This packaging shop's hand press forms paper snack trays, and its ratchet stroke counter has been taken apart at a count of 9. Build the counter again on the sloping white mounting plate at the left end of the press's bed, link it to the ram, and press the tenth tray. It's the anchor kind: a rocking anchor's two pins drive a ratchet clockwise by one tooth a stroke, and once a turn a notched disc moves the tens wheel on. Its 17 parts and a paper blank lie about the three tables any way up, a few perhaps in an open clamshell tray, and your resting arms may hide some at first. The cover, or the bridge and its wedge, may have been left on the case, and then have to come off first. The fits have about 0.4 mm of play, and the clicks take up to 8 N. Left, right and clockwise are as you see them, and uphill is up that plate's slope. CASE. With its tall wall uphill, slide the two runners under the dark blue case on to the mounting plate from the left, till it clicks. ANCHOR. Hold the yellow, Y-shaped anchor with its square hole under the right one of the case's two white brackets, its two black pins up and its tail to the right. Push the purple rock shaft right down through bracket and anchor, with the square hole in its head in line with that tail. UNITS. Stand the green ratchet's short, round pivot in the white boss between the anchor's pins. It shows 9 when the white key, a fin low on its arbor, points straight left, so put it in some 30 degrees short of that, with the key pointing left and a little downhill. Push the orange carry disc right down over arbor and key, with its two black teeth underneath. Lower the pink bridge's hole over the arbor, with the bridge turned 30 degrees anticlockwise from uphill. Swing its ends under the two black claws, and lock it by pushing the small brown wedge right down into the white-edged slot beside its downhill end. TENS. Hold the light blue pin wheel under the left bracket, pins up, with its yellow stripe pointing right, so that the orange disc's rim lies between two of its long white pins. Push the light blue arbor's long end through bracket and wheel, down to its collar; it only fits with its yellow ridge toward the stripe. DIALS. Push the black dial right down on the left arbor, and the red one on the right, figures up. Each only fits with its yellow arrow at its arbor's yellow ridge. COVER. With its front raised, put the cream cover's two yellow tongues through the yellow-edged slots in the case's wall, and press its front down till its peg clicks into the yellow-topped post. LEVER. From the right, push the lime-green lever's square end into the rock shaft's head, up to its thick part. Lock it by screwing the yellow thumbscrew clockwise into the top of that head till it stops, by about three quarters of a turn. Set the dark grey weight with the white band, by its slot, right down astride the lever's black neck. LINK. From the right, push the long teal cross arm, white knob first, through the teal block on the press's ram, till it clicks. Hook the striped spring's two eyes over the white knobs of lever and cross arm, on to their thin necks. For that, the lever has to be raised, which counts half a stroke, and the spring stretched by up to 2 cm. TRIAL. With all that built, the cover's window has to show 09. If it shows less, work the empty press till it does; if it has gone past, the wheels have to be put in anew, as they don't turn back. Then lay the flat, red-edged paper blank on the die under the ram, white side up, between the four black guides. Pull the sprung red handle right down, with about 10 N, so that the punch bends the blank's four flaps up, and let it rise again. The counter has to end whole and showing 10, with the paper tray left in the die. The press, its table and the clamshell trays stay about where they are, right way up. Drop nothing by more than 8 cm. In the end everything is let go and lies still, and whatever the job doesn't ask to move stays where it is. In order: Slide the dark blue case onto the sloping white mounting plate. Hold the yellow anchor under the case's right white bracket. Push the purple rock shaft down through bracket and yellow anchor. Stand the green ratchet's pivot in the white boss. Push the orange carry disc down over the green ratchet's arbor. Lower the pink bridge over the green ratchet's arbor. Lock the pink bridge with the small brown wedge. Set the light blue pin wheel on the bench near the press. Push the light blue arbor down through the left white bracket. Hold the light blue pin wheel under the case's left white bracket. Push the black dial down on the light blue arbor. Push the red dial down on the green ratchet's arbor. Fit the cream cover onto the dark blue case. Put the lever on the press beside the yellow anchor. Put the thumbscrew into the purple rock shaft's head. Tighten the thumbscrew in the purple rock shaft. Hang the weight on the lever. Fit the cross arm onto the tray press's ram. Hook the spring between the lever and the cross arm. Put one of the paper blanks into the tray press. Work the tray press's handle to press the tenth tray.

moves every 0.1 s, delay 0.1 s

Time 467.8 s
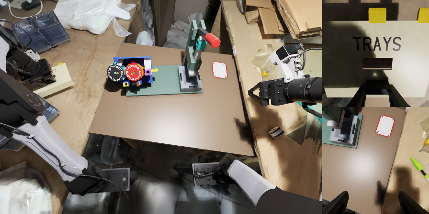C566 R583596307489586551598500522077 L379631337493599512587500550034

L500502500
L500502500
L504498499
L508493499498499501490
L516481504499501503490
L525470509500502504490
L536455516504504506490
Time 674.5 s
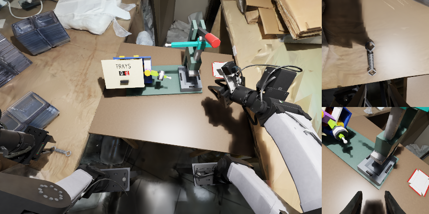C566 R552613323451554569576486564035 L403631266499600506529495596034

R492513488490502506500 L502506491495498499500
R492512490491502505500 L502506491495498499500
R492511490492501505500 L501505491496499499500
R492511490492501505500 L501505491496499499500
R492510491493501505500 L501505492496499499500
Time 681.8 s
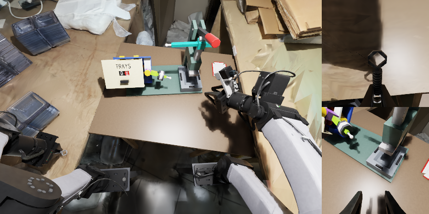C566 R549616318450558564579499562035 L403643263500600501525498597011

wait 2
L505499500499500500490
L511498500498500499490
L520494504497503498490
L528492507497505498490
L536490508497508498490
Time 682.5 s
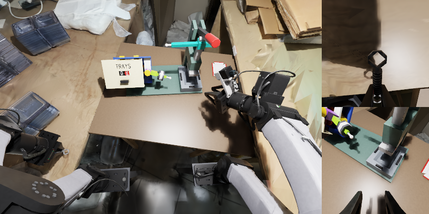C566 R549616318450558564579499562035 L406642265501600501528499596011

L539489508497510499490
L539490507497511500490
L538493505497510500490
L530497510499509501490
L523500517501509502490
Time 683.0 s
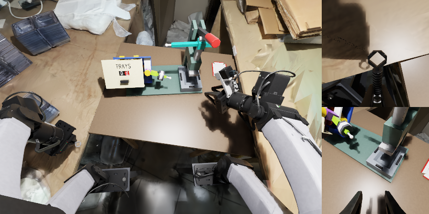C566 R549616318450558564579499562035 L420636272499600503546498589011

L517504523501508502490
L513506529501508502490
L510508533501507502490
L508509537502507502490
L508509538503506503490
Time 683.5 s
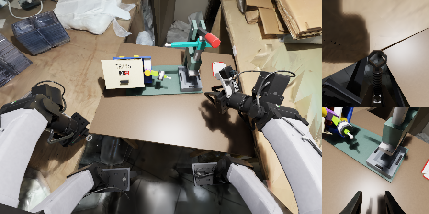C566 R549616318450558564579499562035 L429636279501600501560499580011

L509509537504506503490
L510510534504505503490
L511510532504505502490
L511510530503504502490
L511510529503504502490
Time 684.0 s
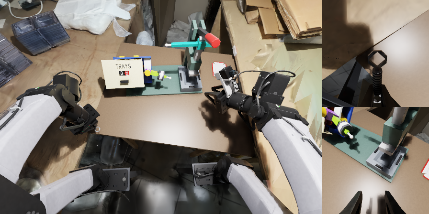C566 R549616318450558564579499562035 L435639288501600502568498573011

L511511527503504502490
L510511525504504502490
L507513523504503502490
L505514521504502502490
L503516518503501502490
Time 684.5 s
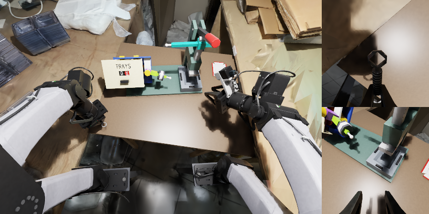C566 R549616318450558564579499562035 L440641294501600502573498568011

L501517515503500501490
L500515512503500501490
L499516508
L500518504
L500518501499500501490
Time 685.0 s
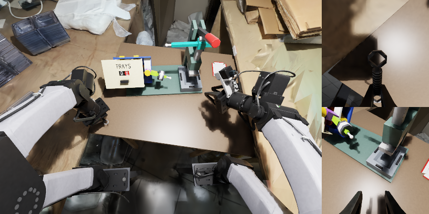C566 R549616318450558564579499562035 L441643298500600505574496567011

L500519499
L500518500
L500518498497500501490
L500517495496500501490
L500515496497500501490
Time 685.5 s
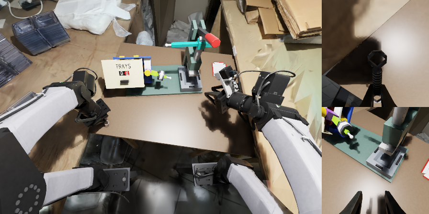C566 R549616318450558564579499562035 L441645297500600504574497567011

L500514497
L500513497
L500513497
L500513498
L500513498
L500511499
L500506501
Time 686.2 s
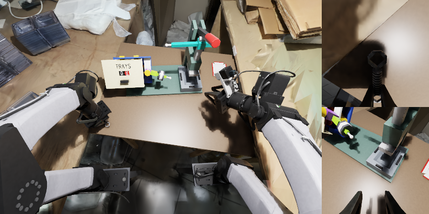C566 R549616318450558564579499562035 L441648296500600502574498567011

L499502502
hold
hold
hold
L500501499499500500516
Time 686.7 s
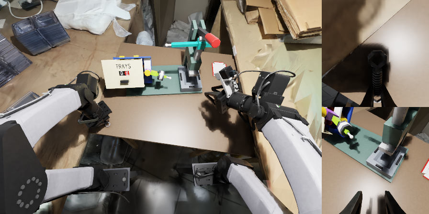C566 R549616318450558564579499562035 L441649297500600503574499567011

L500501499499500500516
L500500499499500500513
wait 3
L502497497499501499500
L503494493497501498500
L502490493495502497500
L502486494493503495500
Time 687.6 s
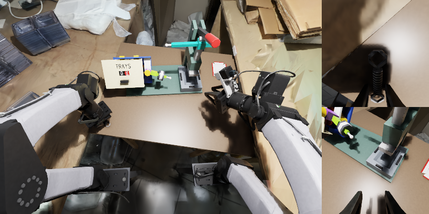C566 R549616318450558564579499562035 L441649296499600502574499567026

L499483500492503493500
L497484504491503491500
L494488504489502490500
L495490502489502489500
L496490502489502489500
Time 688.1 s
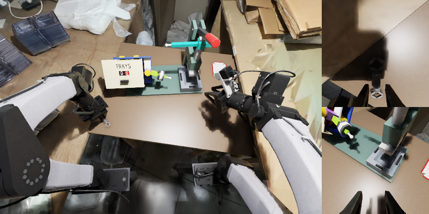C566 R549616318450558564579499562035 L437645300503600495574501567026

L497490501490502489500
L498490501490501489500
L499490500491501489500
L500490499491501490513
L501491497492501491513
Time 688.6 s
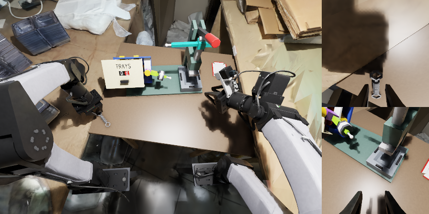C566 R549616318450558564579499562035 L433644305510599488574501567029

L503492495493501492507
L503492494494500492500
L502492496494500492500
L501493498496500494500
L500494499497499495500
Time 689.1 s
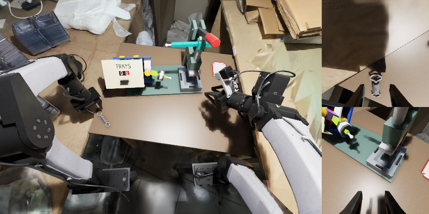C566 R549616318450558564579499562035 L432643307513598485574501567038

L502494497497500495500
L502494496497500495500
L503494495497500495500
L503495494497500495500
L504495494497500495500
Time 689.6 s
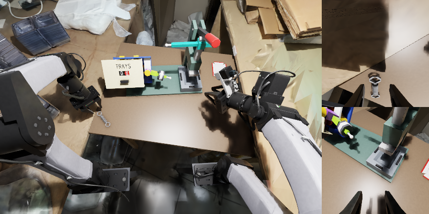C566 R549616318450558564579499562035 L431643308513598485574501567039

L504495494497500495500
L504495494497500495500
L503496495497500496500
L503498496498500498500
L502499498
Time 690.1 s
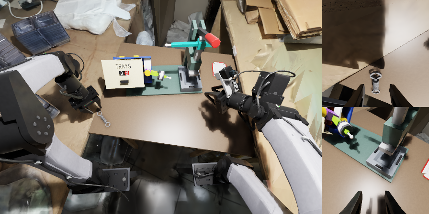C566 R549616318450558564579499562035 L432642307516597483574499567039

hold
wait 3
L499502503501499500500
L499504505502499500500
L499508505
L499511505503498500500
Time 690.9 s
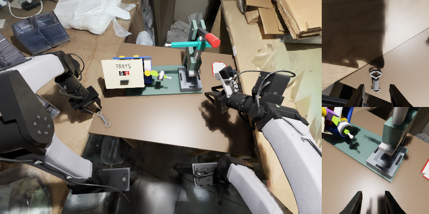C566 R549616318450558564579499562035 L432642307517597482574499567039

L499514504503499501500
L499516503503499501500
L499514502503499501500
L499514503503499501500
L500514503
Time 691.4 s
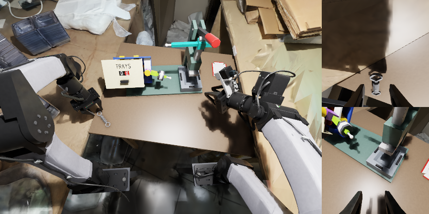C566 R549616318450558564579499562035 L432644306518597482574499568039

L500515502
L500514501502499501500
L500512500501499501500
L500510500500499501500
L500509500
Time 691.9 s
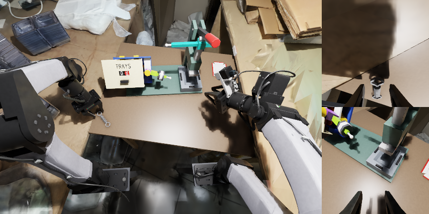C566 R549616318450558564579499562035 L433646305518597481574499568039

L499508500
L499508501
L499507501
L499507501
L499507501
L499507501
L499505501
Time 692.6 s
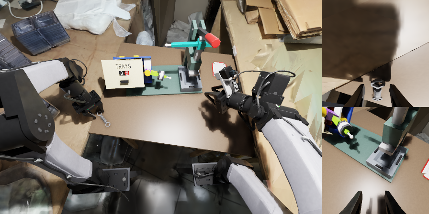C566 R549616318450558564579499562035 L433648305518596481574500568039

L499503502
L499501502
hold
hold
hold
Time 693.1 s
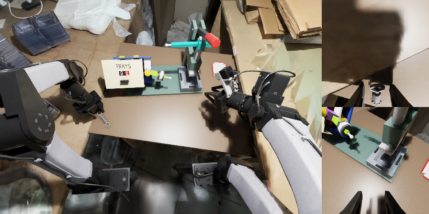C566 R549616318450558564579499562035 L432649305518597482573499568039

hold
L500499499500501500462
L500499499500500500462
L500499499500500500481
L500499499500501500481
L500499499500500500481
L501496496498500499490
L502492492496500499490
L502484491496501499490
L502476491496501499490
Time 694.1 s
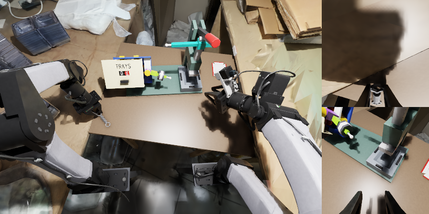C566 R549616318450558564579499562035 L433649305518597482573500568020

L501474497499500499490
L499473505503500500490
L499476506504500501490
L499479504503500501490
L499480502
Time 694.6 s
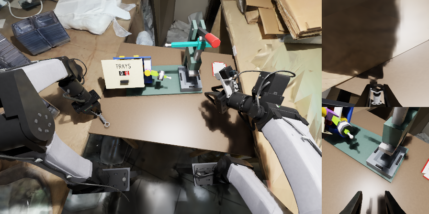C566 R549616318450558564579499562035 L433646305518596480573500569020

L499481501
L500481501
L500482501
L500484501
L500490500
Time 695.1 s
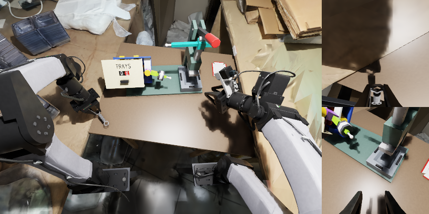C566 R549616318450558564579499562035 L433643305518597482573500569020

L500497499
hold
hold
hold
hold
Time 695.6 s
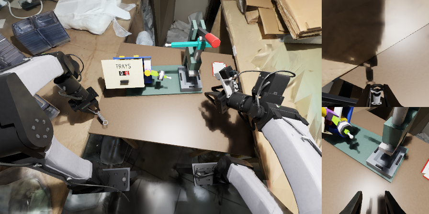C566 R549616318450558564579499562035 L433641305518597482573500569020

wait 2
L502500504503503499490
L504498507506506497490
L509494509511511497490
L513489510515514496490
L518484510520517495490
L522483509521520495490
L524484507522521495490
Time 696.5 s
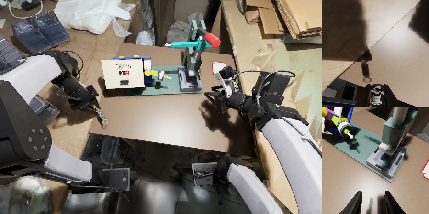C566 R549616318450558564579499562035 L435636306518598491580491559020

L524485508522522495490
L525485508522522495490
L525485510522522495490
L526485513522523494490
L527484516521523494490
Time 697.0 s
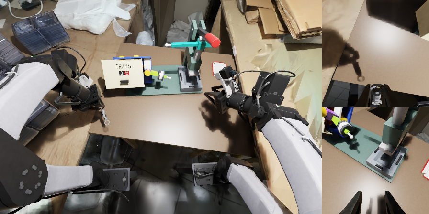C566 R549616318450558564579499562035 L443628305522597507591477534020

L529483522520524493490
L531482526520524493490
L532478531521525492490
L532472536523525492490
L533469537524525492490
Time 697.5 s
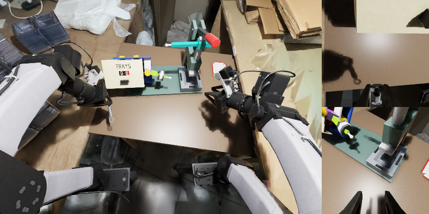C566 R549616318450558564579499562035 L453622308531594514594468506020

L535471535523525492490
L536473532522525492490
L536473531522524492490
L536473530522524491490
L536474529522524491490
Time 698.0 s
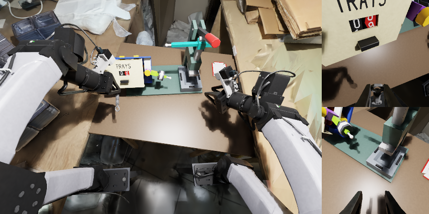C566 R549616318450558564579499562035 L463611315542588523589464473020

L537473528522525491490
L538472527522525491490
L539471525523525491490
L539471523523525491490
L539470520523525491490
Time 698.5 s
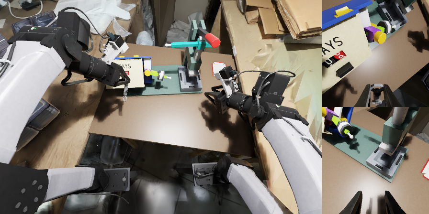C566 R549616318450558564579499562035 L474602320555580526576466444020

L540469520523524491490
L540468518524524490490
L540468516524524490490
L539467514524524490490
L539467513524524490490
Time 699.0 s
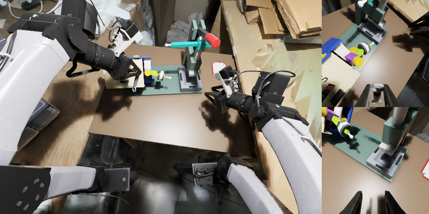C566 R549616318450558564579499562035 L486591322566571525556475421020

L539466511525524489490
L539467509525524489490
L539466507525524489490
L538465505525524489490
L538464503525524488490
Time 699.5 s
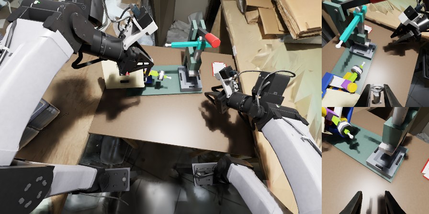C566 R549616318450558564579499562035 L497580321577561521533491406020

L537465502525523488490
L536467502525522488490
L535468504524521488490
L533477510522518489490
L531485515520515489490
